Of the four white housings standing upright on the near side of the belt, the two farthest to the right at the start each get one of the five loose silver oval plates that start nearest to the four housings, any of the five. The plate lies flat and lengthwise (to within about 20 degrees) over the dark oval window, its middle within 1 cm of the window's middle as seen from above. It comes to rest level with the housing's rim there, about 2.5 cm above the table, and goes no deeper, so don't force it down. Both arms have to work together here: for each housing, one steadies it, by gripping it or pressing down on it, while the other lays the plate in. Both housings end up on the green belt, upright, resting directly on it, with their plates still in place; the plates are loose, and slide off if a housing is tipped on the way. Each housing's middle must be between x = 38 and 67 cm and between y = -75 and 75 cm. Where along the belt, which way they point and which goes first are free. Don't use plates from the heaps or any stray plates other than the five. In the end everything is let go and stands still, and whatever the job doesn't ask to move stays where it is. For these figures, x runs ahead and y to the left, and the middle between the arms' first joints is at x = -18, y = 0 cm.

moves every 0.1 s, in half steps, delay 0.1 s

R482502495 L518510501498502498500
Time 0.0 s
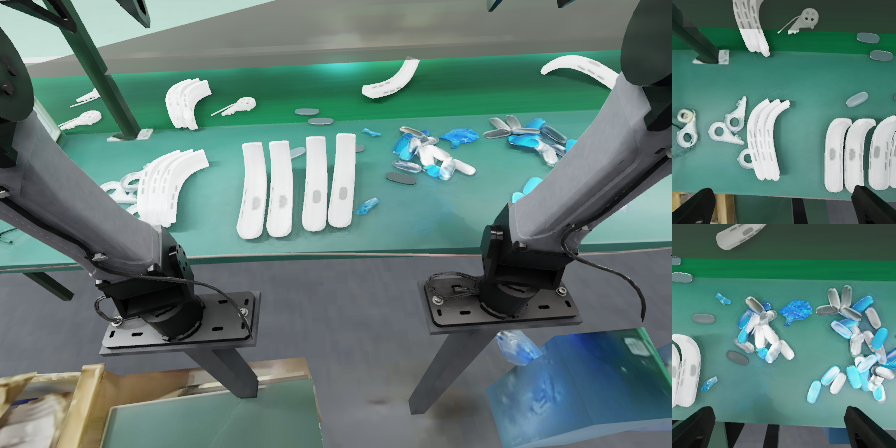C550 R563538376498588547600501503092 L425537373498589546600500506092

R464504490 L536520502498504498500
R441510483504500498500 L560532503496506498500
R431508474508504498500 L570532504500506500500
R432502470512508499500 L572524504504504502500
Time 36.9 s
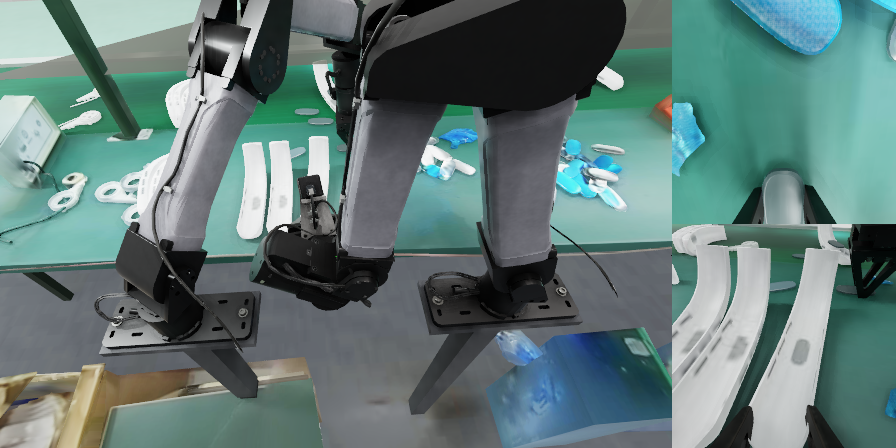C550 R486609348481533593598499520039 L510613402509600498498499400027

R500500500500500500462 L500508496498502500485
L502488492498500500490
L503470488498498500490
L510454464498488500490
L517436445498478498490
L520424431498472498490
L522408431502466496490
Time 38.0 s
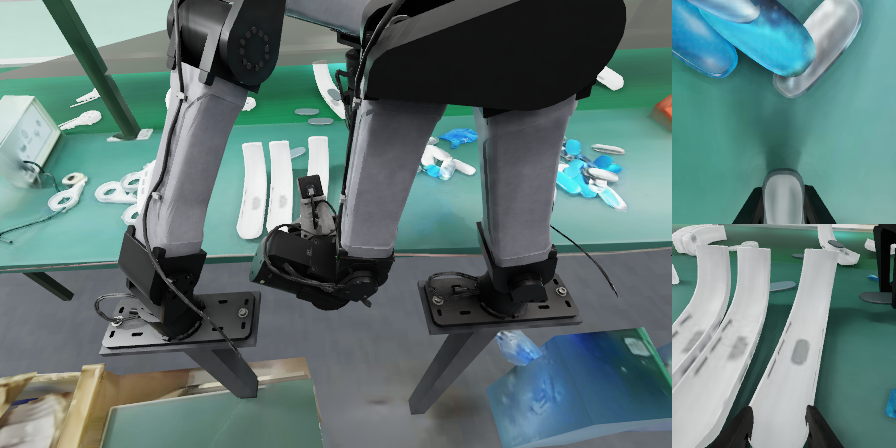C550 R486609348481533593598499520038 L515606386507600497517495402027

L487412453508442496490
L480418463508440496490
L471428474510440499490
L467434484510438499490
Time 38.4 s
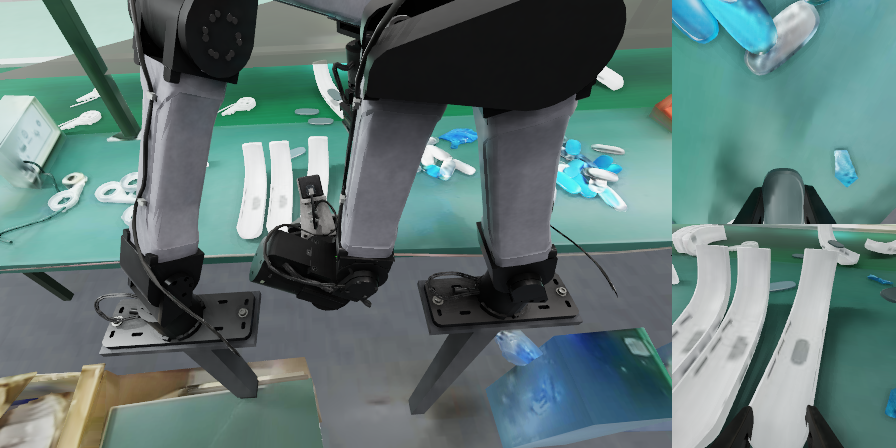C550 R486609348481533593598499520038 L514599376508600497541494409027

L462440492512440497490
L460444496512440497490
L456448502514440497490
L456452508514440497490
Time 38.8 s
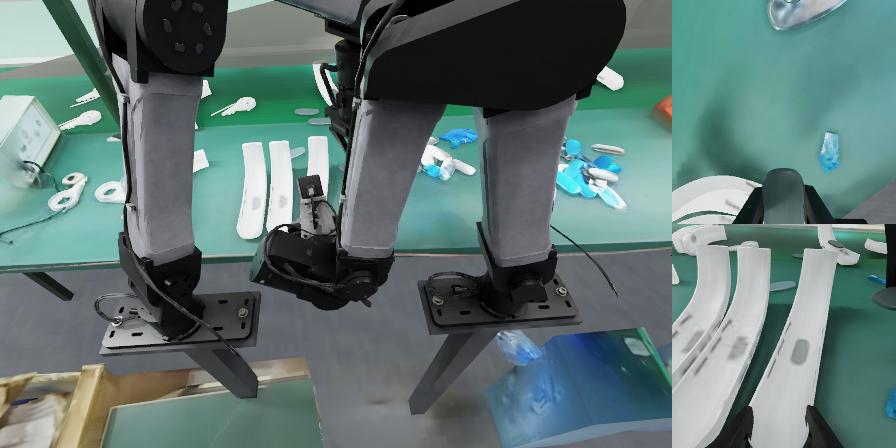C550 R486609348481533593598499520038 L508597372505600498564495423027

L451456511514440497490
L449458515514440497490
L445460519516440495490
L443462519516440497490
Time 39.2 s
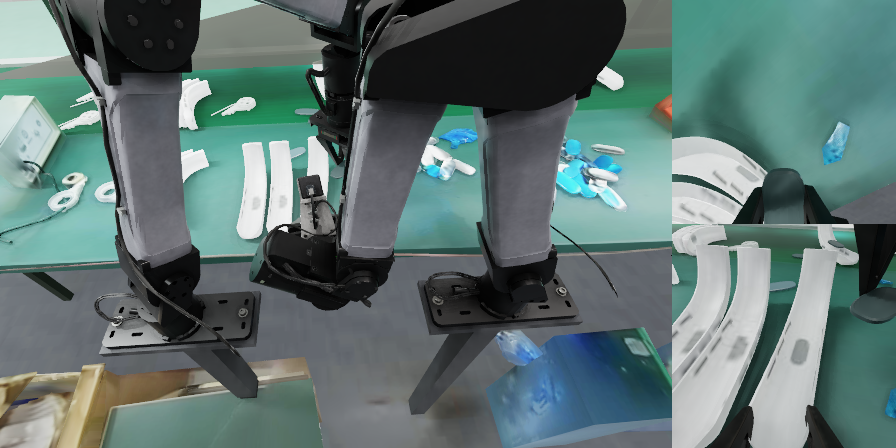C550 R486609348481533593598499520038 L502598369503600500581497442027

L443464519516440497490
L443466519516440497490
L445476519516444497490
L451482521516452497490
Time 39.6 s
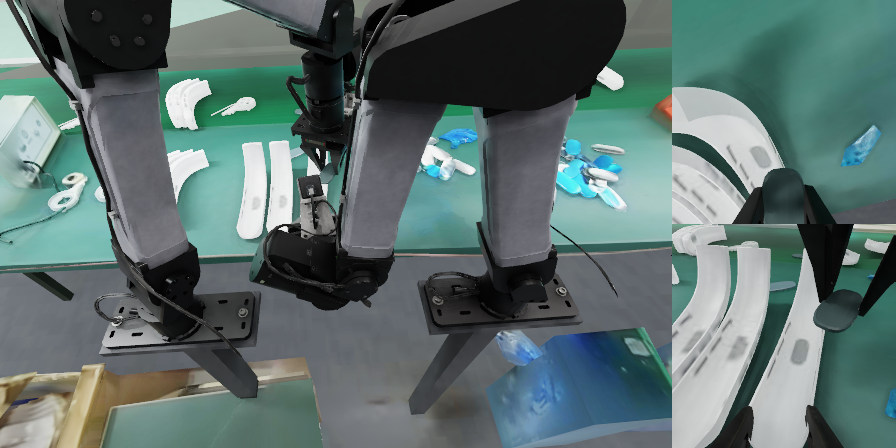C550 R486609348481533593598499520038 L494599368502600501594499465027

L457484522516460497490
L467480524516468497490
L477476525516476497490
L487474525516482497490
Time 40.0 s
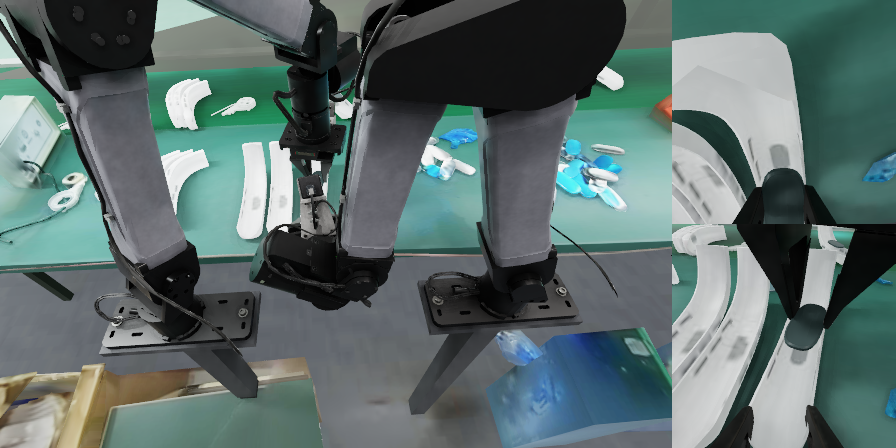C550 R486609348481533593598499520038 L488603367500600501598500482027

L489476523516486497490
L489478521516488497490
L489480519514490497490
L489478519514492499490
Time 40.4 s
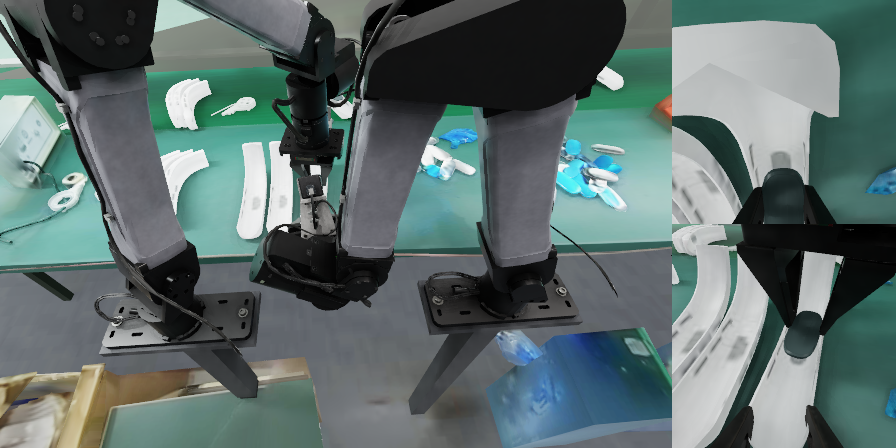C550 R486609348481533593598499520038 L488606367501600502599499487027

L491472522514492499490
L493468522514494499490
L491466522514494499490
L491466520514496499490
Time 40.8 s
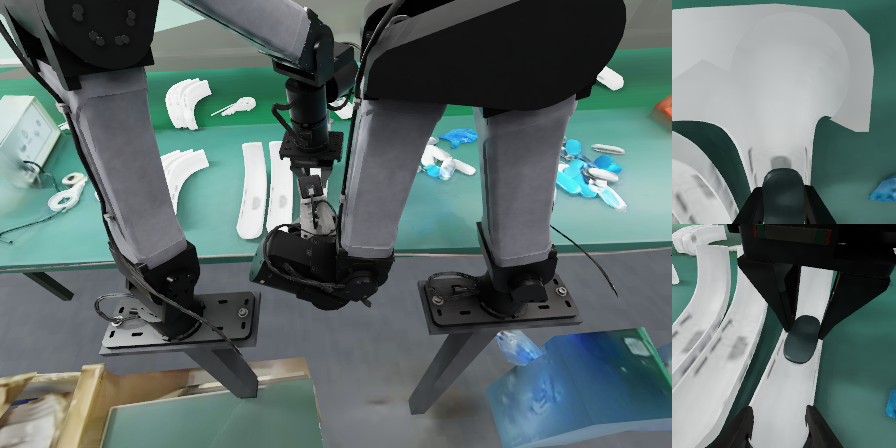C550 R486609348481533593598499520038 L488607367501600503599499488027

L491466520512496499490
L491464520512496499490
L491466518512496499490
L493474516508496500490
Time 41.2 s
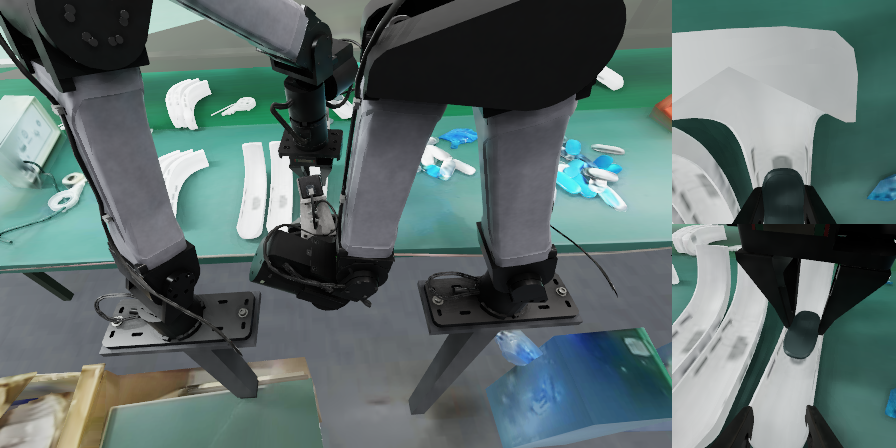C550 R486609348481533593598499520038 L487605368502600506599499489027

L493486510
L498496504
hold
hold
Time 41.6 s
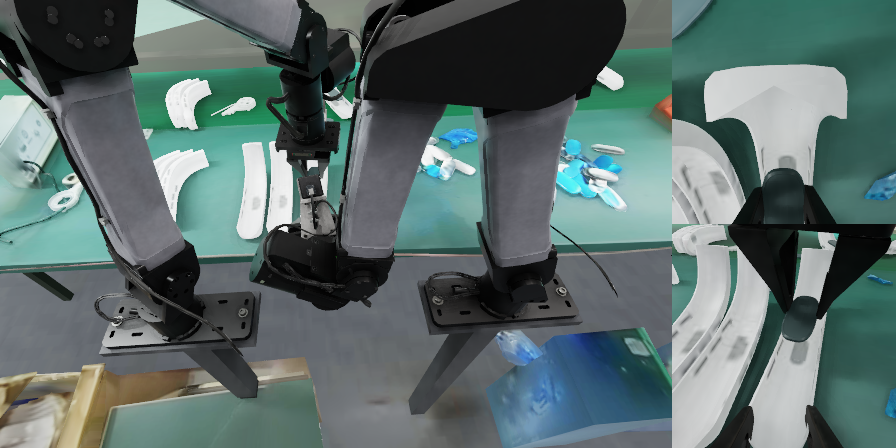C550 R486609348481533593598499520038 L486603370502599510599499490027

hold
L498502496
L498504496
L498504496
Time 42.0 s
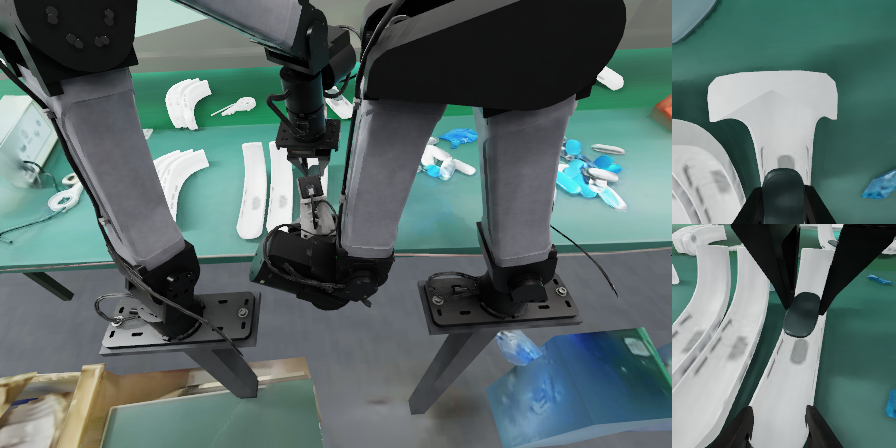C550 R486609348481533593598499520038 L487602370502599510600499490027

L498504498
L500504498
L500504498
L500504500
L500514496
L502520494500498500490
L502526492
L502526492
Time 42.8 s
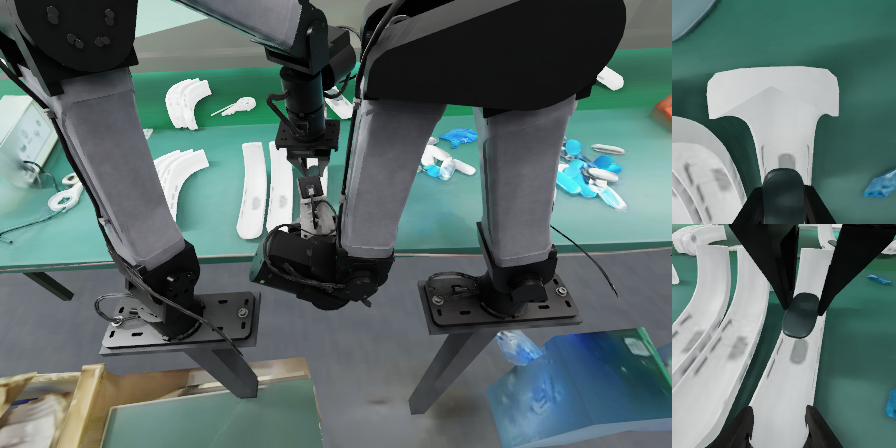C550 R486609348481533593598499520038 L486602370501600509600500491027

L502532492
L504532494
L506534496502500498490
L506532498
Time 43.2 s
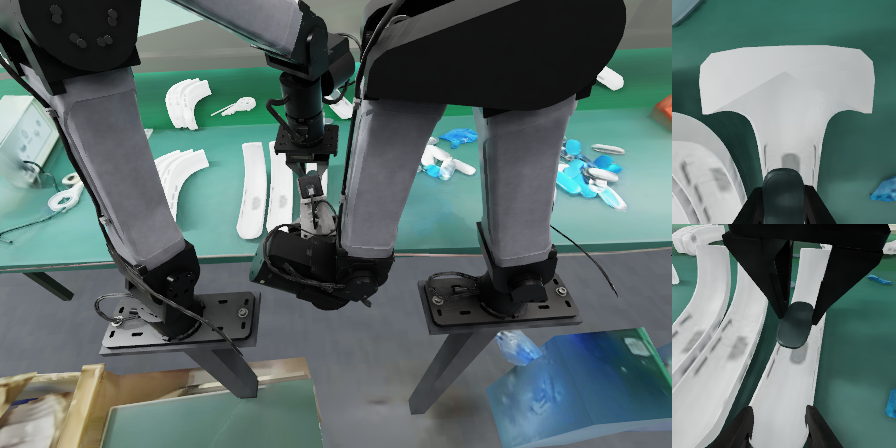C550 R486609348481533593598499520038 L485604369500600508600500492027

L506526498
L508520500
L508518500
L506516498
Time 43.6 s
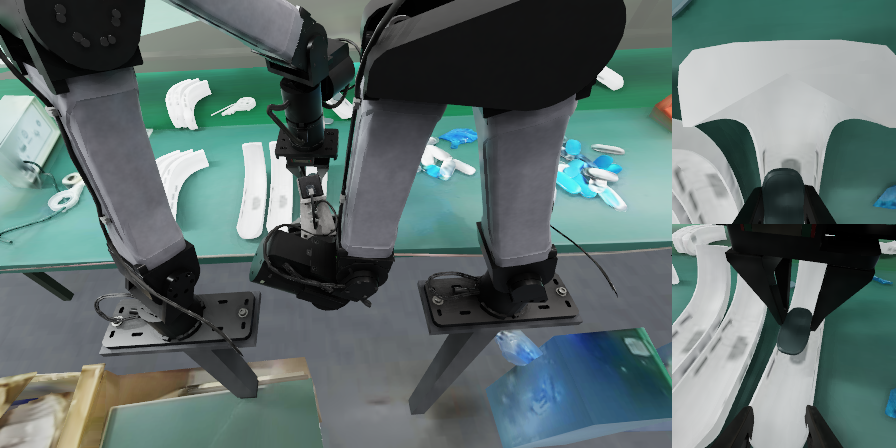C550 R486609348481533593598499520038 L485606369500600508600500493027

L506516498
L504514498
L504508500
L504504500
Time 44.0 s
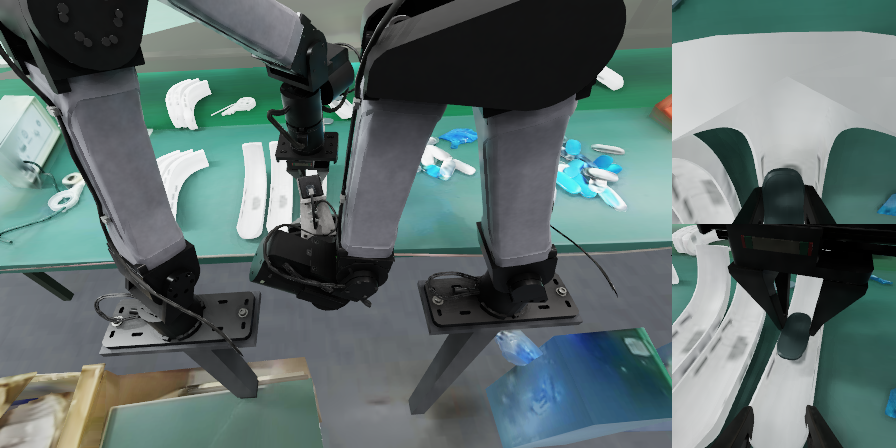C550 R486609348481533593598499520038 L485608369501600508600500493027

L504502500
hold
hold
hold
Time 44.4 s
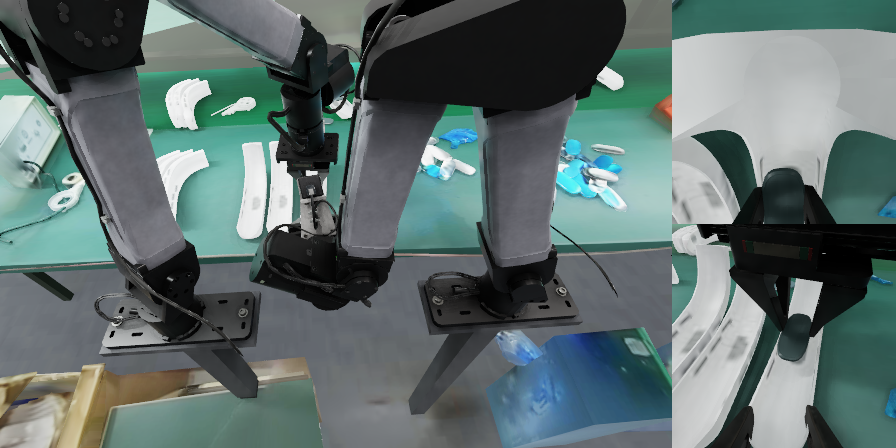C550 R486609348481533593598499520038 L486608369501600509600500493027

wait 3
L500500498498500500519
L500500498498500500519
L500500498498500500515
hold
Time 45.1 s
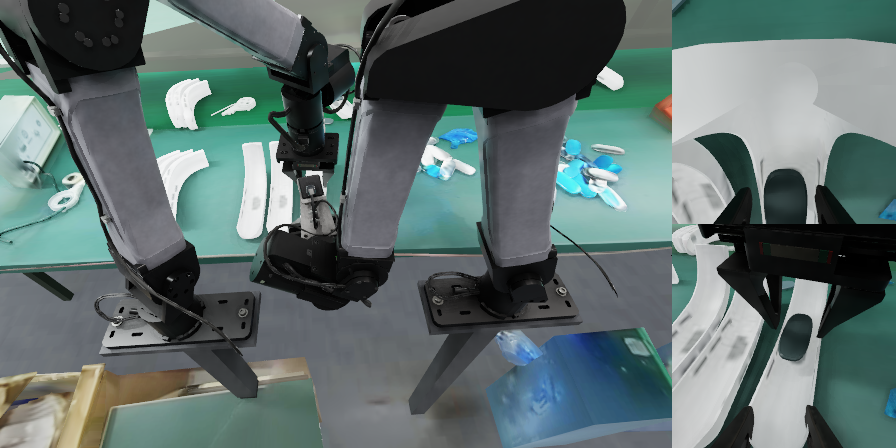C550 R486609348481533593598499520038 L485608369500600510600501492044

L502500496
hold
L500482498
L498464498
L490436501502500498500
L482410505
L478406501
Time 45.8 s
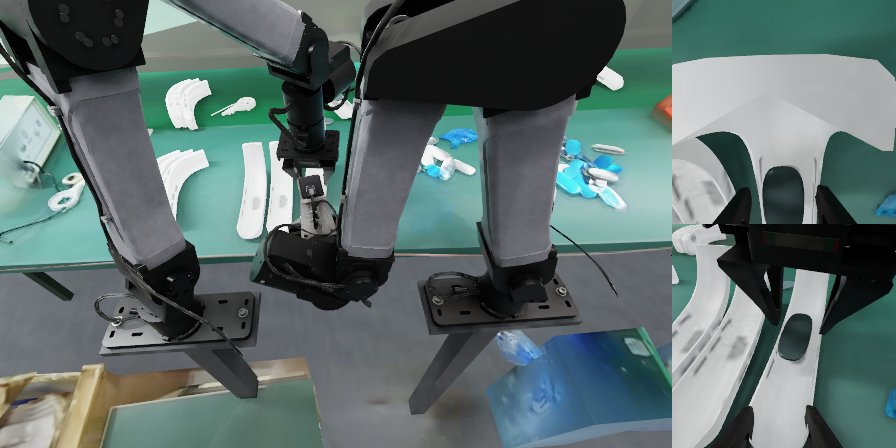C550 R486609348481533593598499520038 L486606369500600510600500493044

R502488502 L454408505510500499515
R506478502 L427420508514498501515
R508472504 L417432507514498501508
R527460512500498500490 L407446507516500503514
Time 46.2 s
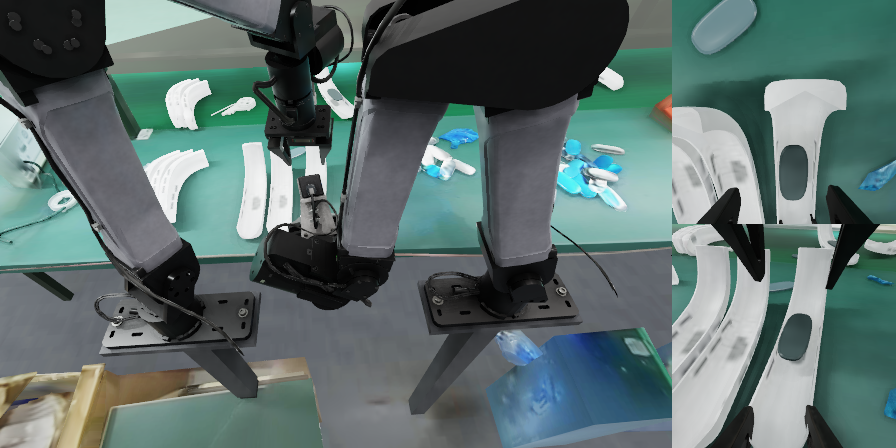C550 R486608348481533593598499520038 L482595372504599516600497495059

R547454521 L400462505518502505514
R557454525500496496490 L397468508520504507508
R546448537500490500490 L403466517524504505514
R536448546500486502490 L410462527528506506514
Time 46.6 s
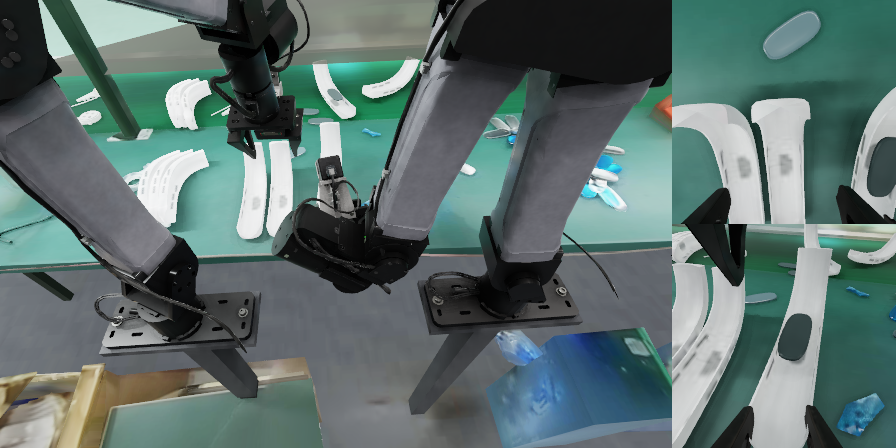C550 R495603352482533593598497520038 L468591373503598520600497498075

R531448554500482504490 L416462531530506504508
R497458564502474506490 L430464530528506504507
R468468572502466506490 L447466525526506503506
R446476577502460506490 L459468524524508503500
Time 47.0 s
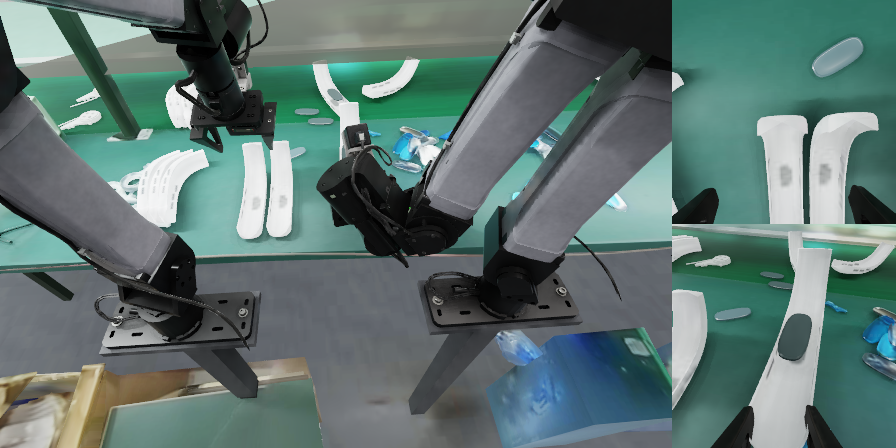C550 R504598362482535592598496521037 L456589376502596528600498500089

R432480576504456508490 L471472518520508501500
R420474578507454512490 L481474515516506501500
R407466583509454515490 L491476512514506501500
R417454560513462519490 L493476510514504501500
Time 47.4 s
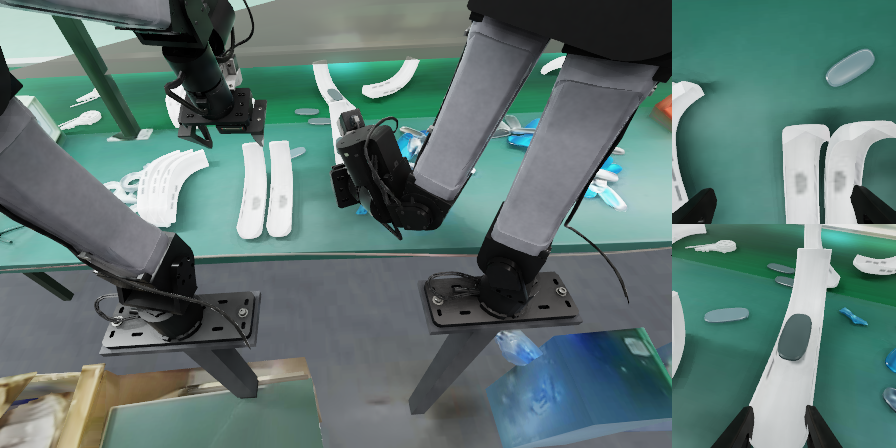C550 R502602374473541587595494532037 L452588377501595532600499499091

R421452560513464519490 L494476508512504501500
R426460564513464517490 L494476508512504501500
R427464584511464515490 L494480508510502501500
R438462563511470515490 L496488506506500500500
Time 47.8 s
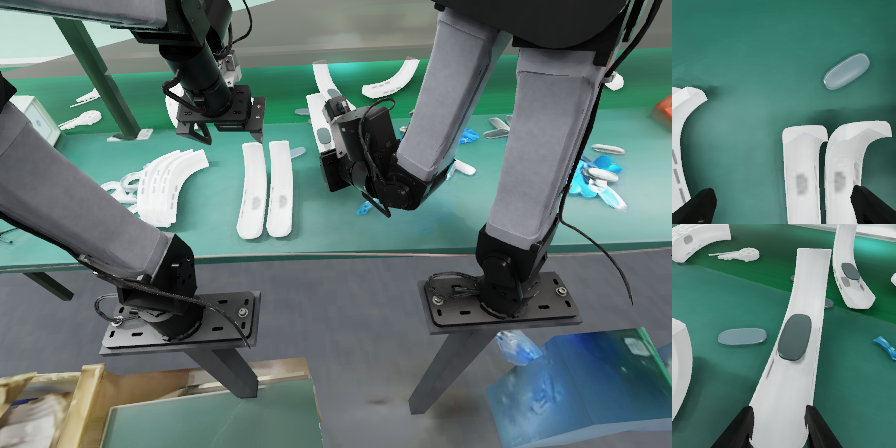C550 R495602384462541583590496543037 L452586378502594535600500497091

R435460559513468515490 L496496504
R433466560511468513490 L498500500
R432474580509468511490
R447470561509474511490
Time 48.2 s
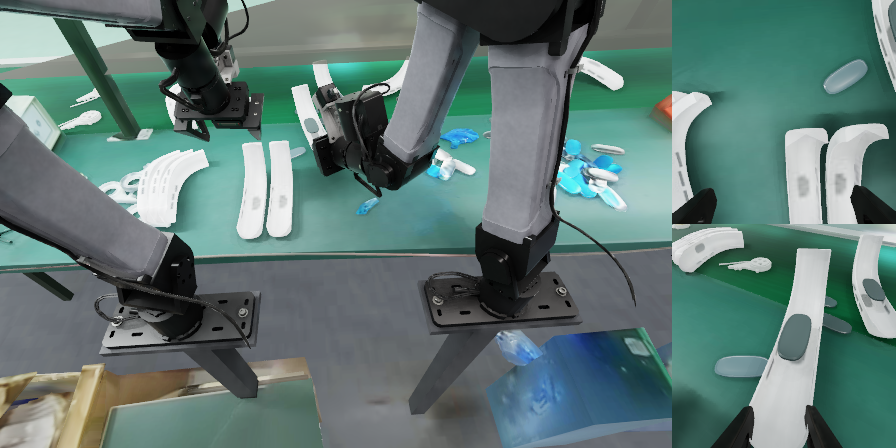C550 R489602395453539579586498551037 L451585378502593537600500497091

R445478555508478508490
R439488553506480504490
R434494572506482504490
R451488555506486504490
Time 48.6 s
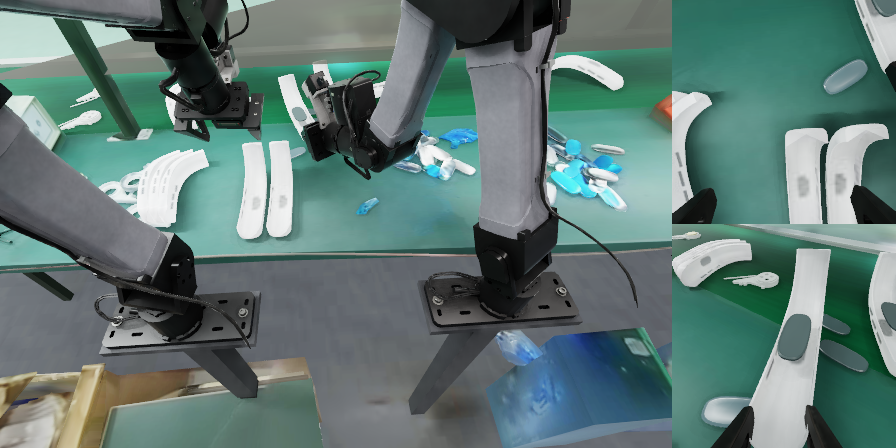C550 R483602405447537577582499557037 L451585378502593537600500497091

R451492553504492504490
R445496555504498504490
R434498569504502504490
R436502571504504504490
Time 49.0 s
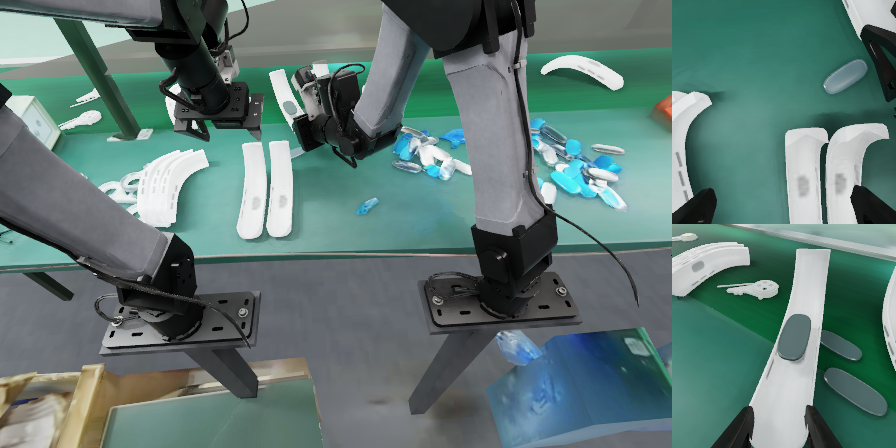C550 R477603415447536577582499557037 L451585378502593537600500497091

R438502563504504504490
R445500553502502506490
R454498544502500506490
R460496538502500506490
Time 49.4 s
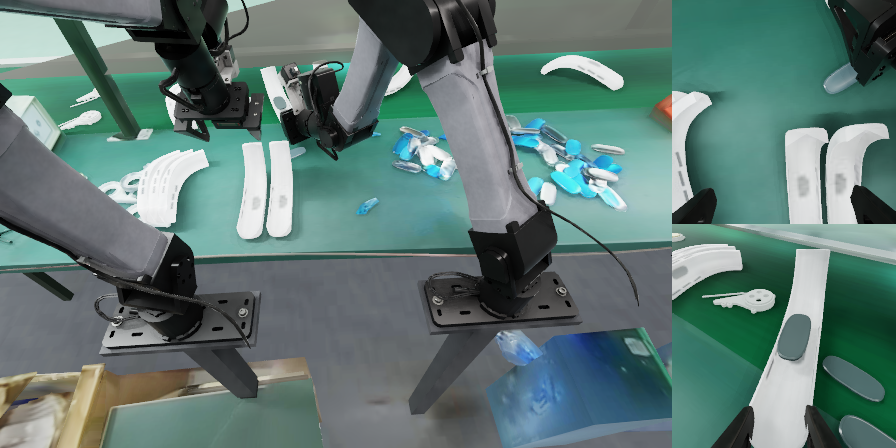C550 R470606425449536578583498556037 L451585378502593537600500497091

R462492534502500506490
R464492528502500506490
R469490522502498508490
R469490518504498508490
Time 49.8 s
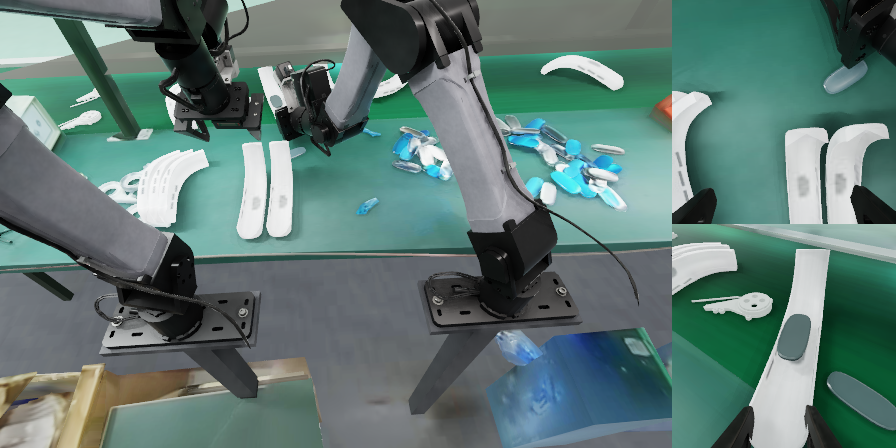C550 R467608430450537578583497555037 L451585378502593537600500497091

R469490518504498508490
R469490518504498508490
R469490518504498508490
R471490516502498506490
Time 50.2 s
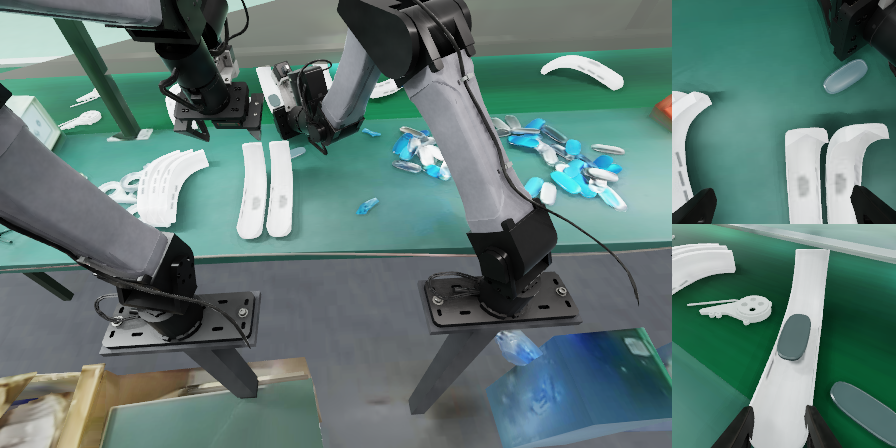C550 R465608432450536578584498555037 L451585378502593537600500497091

R475490511502498506490
R478490507502498506490
R480490503502498506490
R480490503502498506490
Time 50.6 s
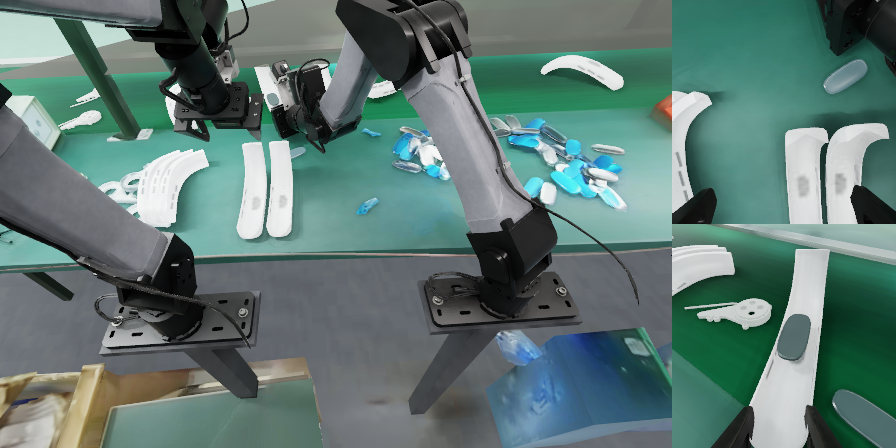C550 R465608433450536578584498555037 L451585378502593537600500497091

R480490503502498506490
R480490503502498506490
R482490503502498506490
R488490501502498504490
R494490502
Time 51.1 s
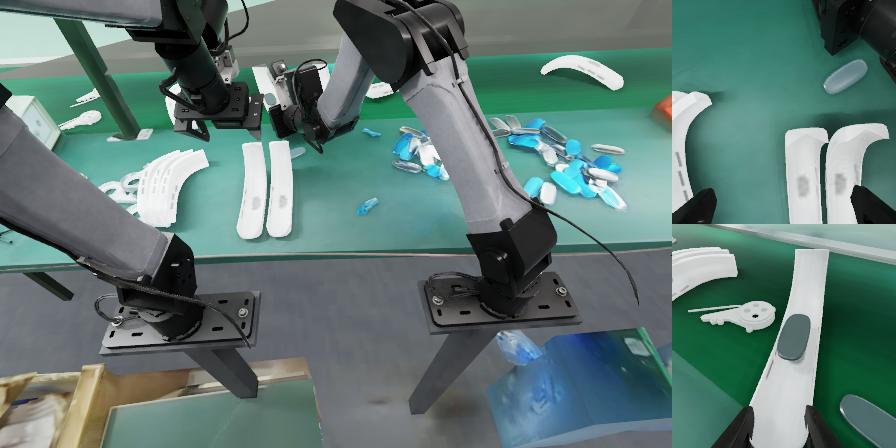C550 R463608433449536578583499555037 L451585378502593537600500497091

R498492502
R498494502
R498494502
R498494502
R498496500
hold
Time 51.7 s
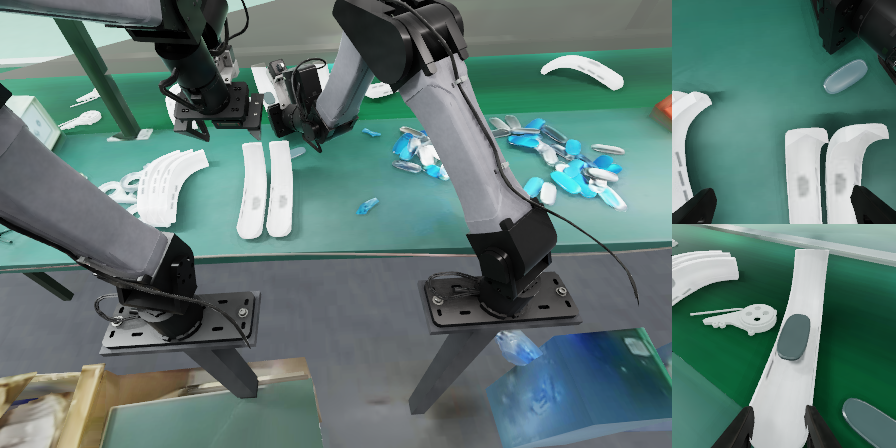C550 R462608434449535578583499555037 L451585378502593537600500497091

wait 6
R500502506
R499504512
R499508518
R501514522
R503512516500498500517
R502508508500498500517
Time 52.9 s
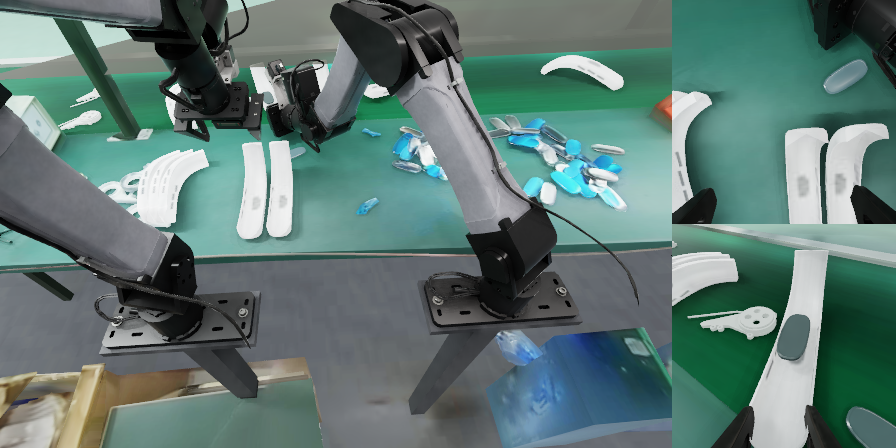C550 R461609435448534579583499555037 L451585378502593537600500497091

R504506506500498500515
R506506506
R506506504
R506506504
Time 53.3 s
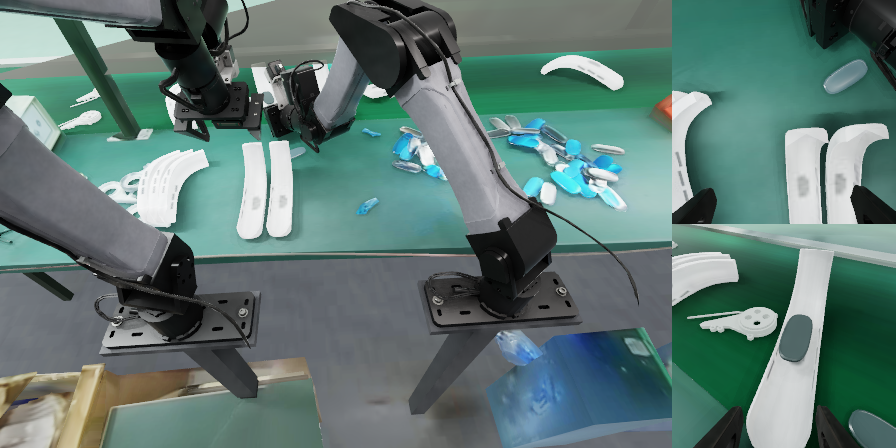C550 R461609436448534578583499556053 L451585378502593537600500497091

R512492497
R517478487
R532464464
R545448444
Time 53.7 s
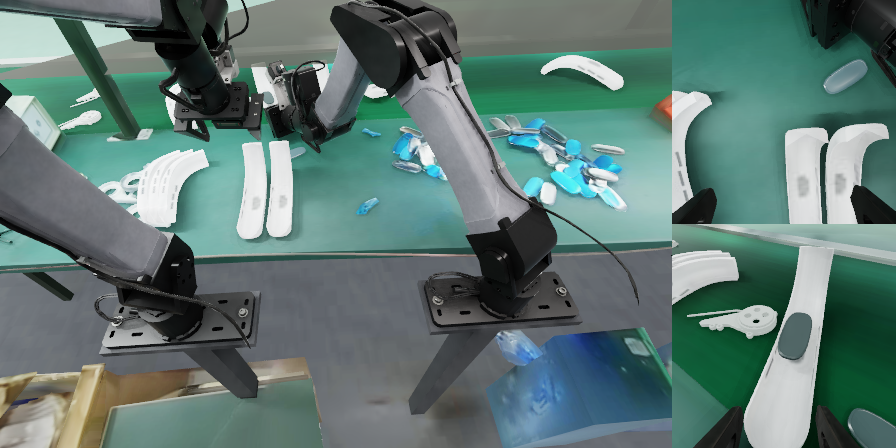C550 R462610435448535578583500556053 L451585378502593537600500497091

R537430450502500502500
R544406458500500500526
R556398459496500498526
R564414457490500493527
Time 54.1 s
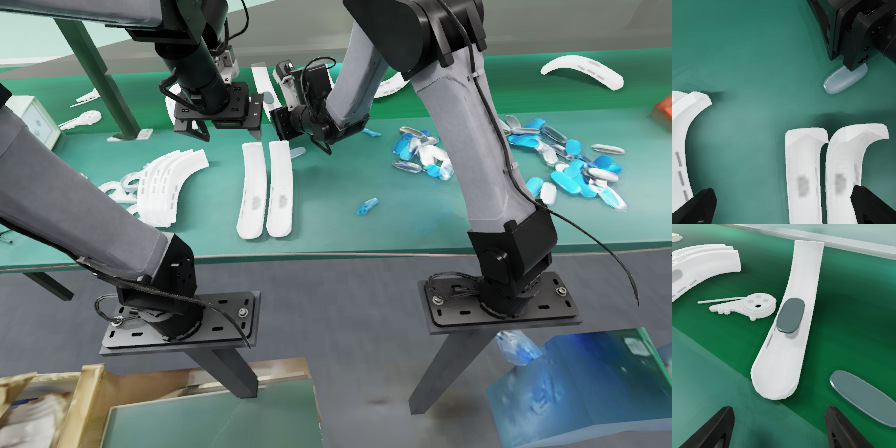C550 R468605428448538577583500556071 L451585378502593537600500497091

R558434461487500489514
R538474468487498489507
R522508467487496487500
R516524469487496489500
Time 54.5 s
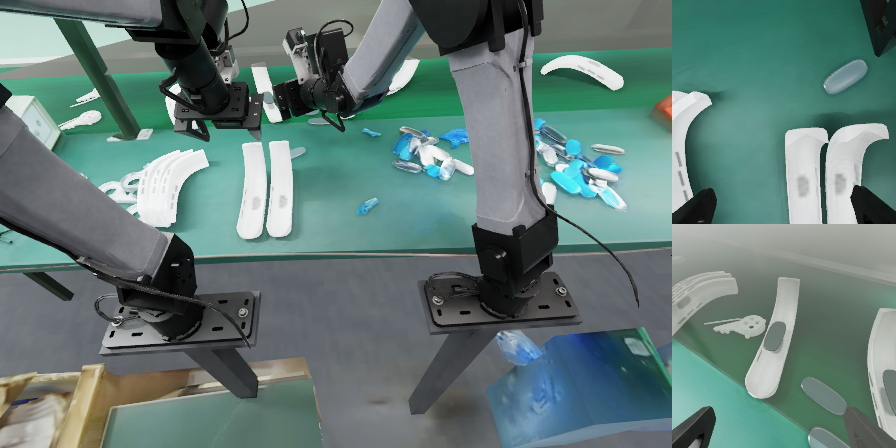C550 R475592426449537578584501555091 L451585378502593537600500497091

R514518471489498489500
R513510475492498492500
R513506477494498494500
R509500482496498494500
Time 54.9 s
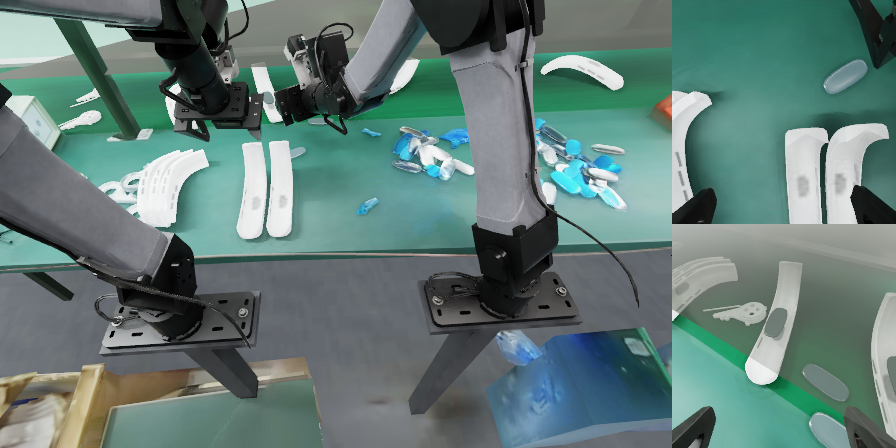C550 R476596424450542575583500555091 L451585378502593537600500497091

R502486492
R500484498
R500492500
hold
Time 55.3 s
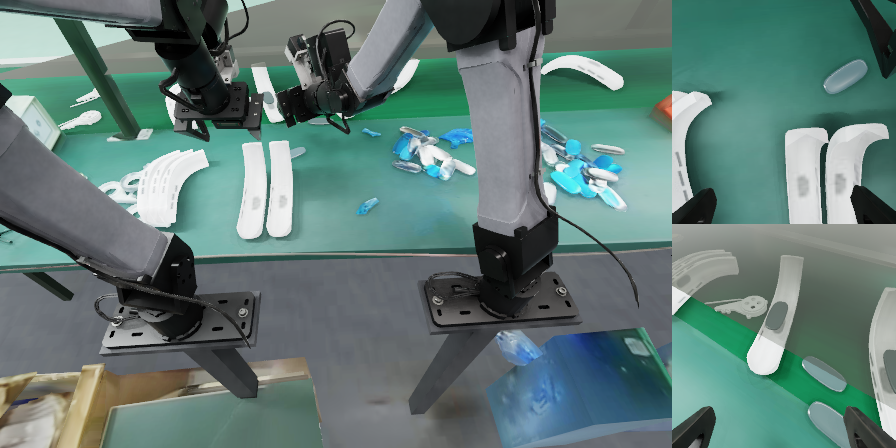C550 R477594422450544575583499556091 L451585378502593537600500497091

R500504500
R500504500
R500504500
hold
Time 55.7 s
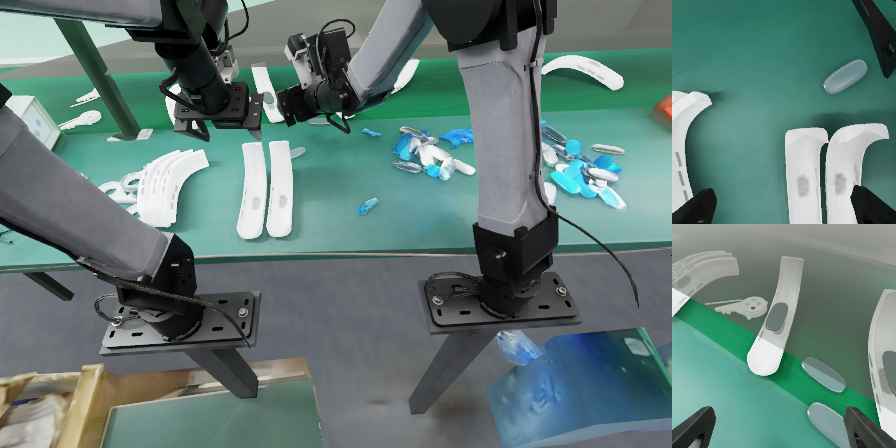C550 R477594422450544575583499556091 L451585378502593537600500497091

hold
hold
hold
hold
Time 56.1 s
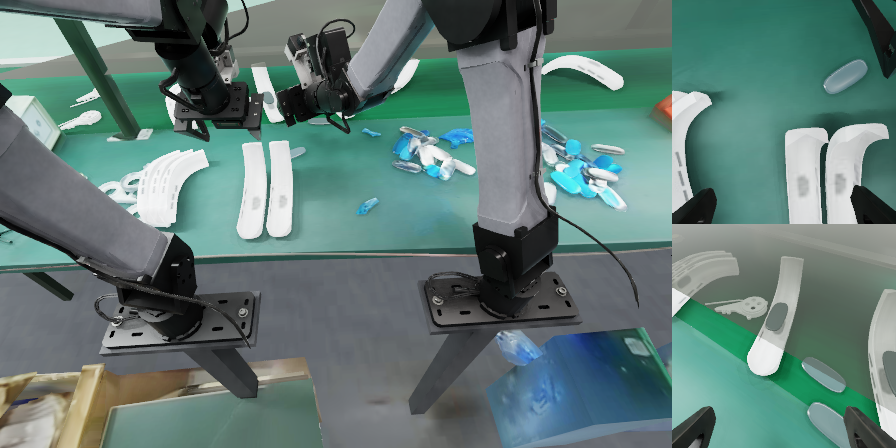C550 R477594422450544575583499556091 L451585378502593537600500497091

hold
hold
hold
hold
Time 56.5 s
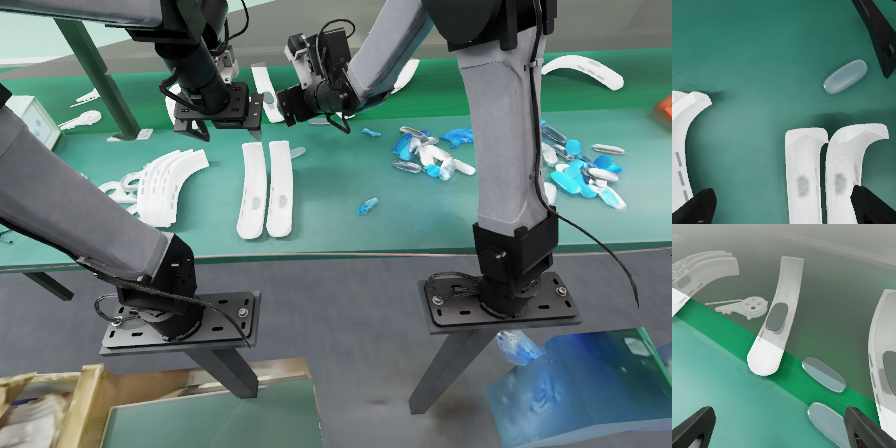C550 R477594422450544575583499556091 L451585378502593537600500497091

done
